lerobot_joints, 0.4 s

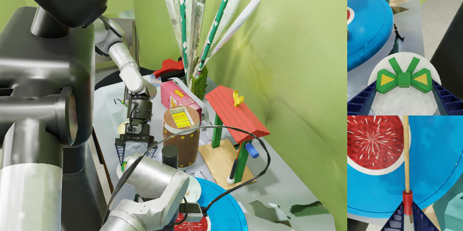R joints -5 -68 20 -138 -56 91 -41, 195 -290 108, 6 0 -100, 6 -100 0, 14. L joints -28 57 -64 -116 -87 -38 -19, 147 5 82, -23 -78 -58, -96 28 1, 84. Camera 169 -611 851, 14 73 -67, 98 -19 0
{"right_j1.pos": -5.2, "right_j2.pos": -68.0, "right_j3.pos": 19.8, "right_j4.pos": -138.4, "right_j5.pos": -56.3, "right_j6.pos": 90.7, "right_j7.pos": -41.2, "right_grip.pos": 14, "left_j1.pos": -28.4, "left_j2.pos": 57.3, "left_j3.pos": -63.9, "left_j4.pos": -115.6, "left_j5.pos": -86.9, "left_j6.pos": -38.2, "left_j7.pos": -19.1, "left_grip.pos": 81}

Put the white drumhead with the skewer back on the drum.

{"right_j1.pos": -5.2, "right_j2.pos": -68.0, "right_j3.pos": 19.8, "right_j4.pos": -138.4, "right_j5.pos": -56.3, "right_j6.pos": 90.7, "right_j7.pos": -41.2, "right_grip.pos": 0, "left_j1.pos": -34.5, "left_j2.pos": 66.9, "left_j3.pos": -58.5, "left_j4.pos": -132.9, "left_j5.pos": -87.9, "left_j6.pos": -40.4, "left_j7.pos": -35.6, "left_grip.pos": 68}
